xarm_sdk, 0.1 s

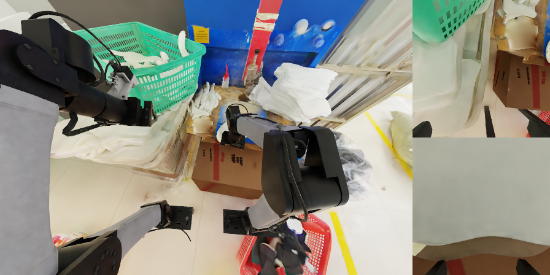R 341 -112 22, 16 -2 -99, -18 -98 -1, 68. L 274 218 311, 49 0 -87, 0 -100 0, 92. Camera 47 -17 583, 51 7 -86, 6 -100 -4
right.set_servo_cartesian([340.5, -111.8, 22.4, -179.6, -9.2, -10.6])
right.set_gripper_position(626)
left.set_servo_cartesian([274.2, 217.9, 311.0, 179.7, -29.1, 0.0])
left.set_gripper_position(850)

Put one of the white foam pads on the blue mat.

right.set_servo_cartesian([353.8, -116.0, 16.2, -180.0, -7.8, -11.5])
right.set_gripper_position(630)
left.set_servo_cartesian([274.1, 217.8, 311.1, 179.7, -29.1, 0.0])
